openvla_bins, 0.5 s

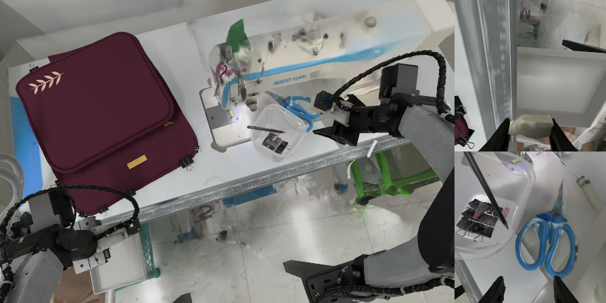R 228 -71 743, -59 -4 81, 31 -93 18, 51. L -291 211 709, 0 24 97, 36 91 -23, 42. Camera 751, -1 -31 -95

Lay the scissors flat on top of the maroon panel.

128 128 128 128 128 128 141 128 128 128 128 128 128 78
